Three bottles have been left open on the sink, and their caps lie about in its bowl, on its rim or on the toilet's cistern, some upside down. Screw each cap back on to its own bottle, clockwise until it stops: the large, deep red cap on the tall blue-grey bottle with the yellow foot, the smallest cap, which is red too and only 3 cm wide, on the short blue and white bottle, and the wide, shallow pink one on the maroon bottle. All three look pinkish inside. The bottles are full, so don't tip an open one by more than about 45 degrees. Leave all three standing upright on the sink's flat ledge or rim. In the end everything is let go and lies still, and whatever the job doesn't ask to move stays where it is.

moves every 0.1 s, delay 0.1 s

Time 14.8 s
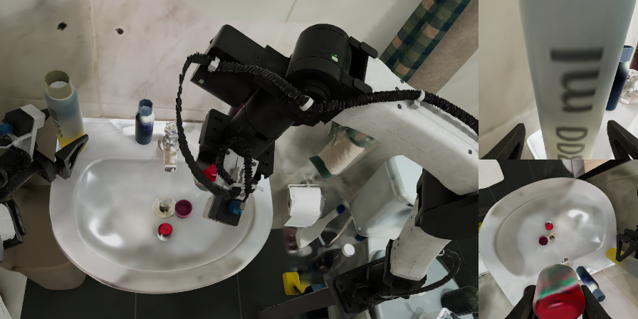C558 R519623304474596492404475515043 L458658339552501586586499448082

L502501502
hold
hold
hold
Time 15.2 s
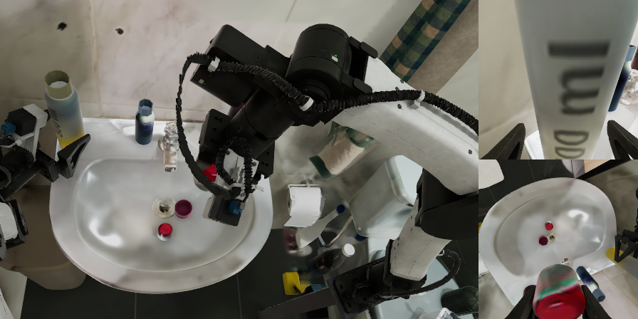C558 R519623304474596492404475515043 L458659340551502586586498449082

hold
hold
L501499500501500501460
L501499500501500501460
L500499499501500501460
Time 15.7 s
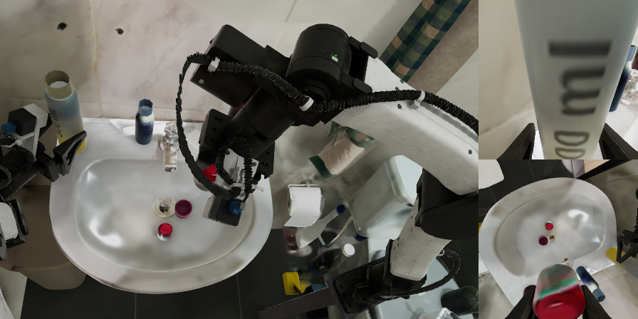C558 R519623304474596492404475515043 L458659340551502586586498449056

L500499499501500501460
L500499499501500501460
L500499499501500501460
L501495497
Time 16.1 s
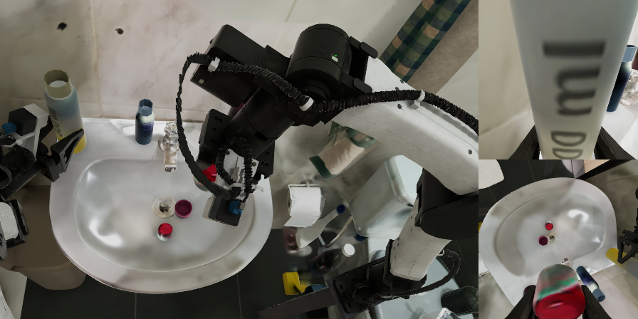C558 R519623304474596492404475515043 L459659340551502586586498449049

L501491495
L503487494499500500490
L504482493
L509472488498500499490
L513462485
